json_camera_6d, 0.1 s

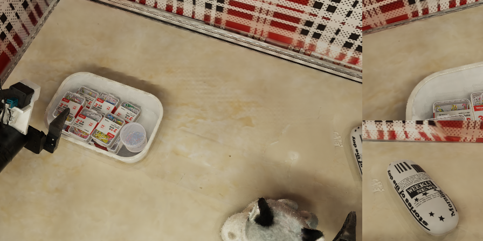R 351 195 651, 39 -73 56, 92 33 -21, 90. L -273 -36 727, 35 -67 66, 87 49 4, 90. Camera 787, -1 -41 -91
{"right": {"position": [0.351, 0.195, 0.651], "rotation": [0.035, -0.601, -0.799, 0.921, 0.329, -0.208], "gripper": 0.090}, "left": {"position": [-0.273, -0.036, 0.727], "rotation": [0.349, -0.563, -0.749, 0.871, 0.490, 0.038], "gripper": 0.090}}

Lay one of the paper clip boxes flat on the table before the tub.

{"right": {"position": [0.351, 0.195, 0.651], "rotation": [0.035, -0.601, -0.799, 0.921, 0.329, -0.208], "gripper": 0.090}, "left": {"position": [-0.265, -0.032, 0.732], "rotation": [0.536, -0.527, -0.659, 0.718, 0.696, 0.027], "gripper": 0.090}}
